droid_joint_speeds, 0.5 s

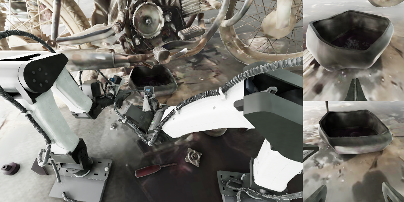R joints 73 109 59 -4 54 49, 247 63 89, 87 9 -48, 11 -99 0, 84. L joints 2 106 19 59 41 19, 348 191 50, 69 -63 -35, -68 -74 1, 0. Camera -76 0 550, 60 11 -79, 11 -99 -5

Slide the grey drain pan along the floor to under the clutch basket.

[0.00, 0.00, 0.00, 0.00, 0.00, 0.00, 0.10, 0.48, -0.76, -0.17, -1.35, 0.53, 0.81, 0.07]
